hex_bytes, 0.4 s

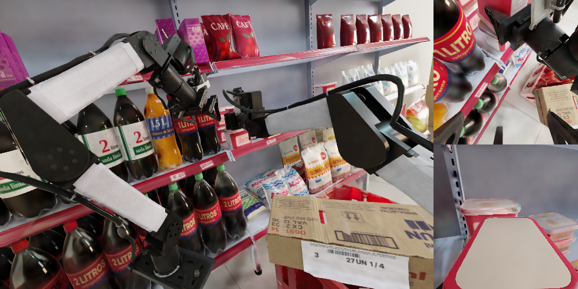R 61 113 729, -17 -2 99, 99 -3 17, 77. L -51 73 541, 37 75 55, 85 -4 -52, 92. Camera 813, -5 28 96, 98 19 0

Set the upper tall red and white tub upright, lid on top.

81F80180280C7A27EB702800800800800800800000
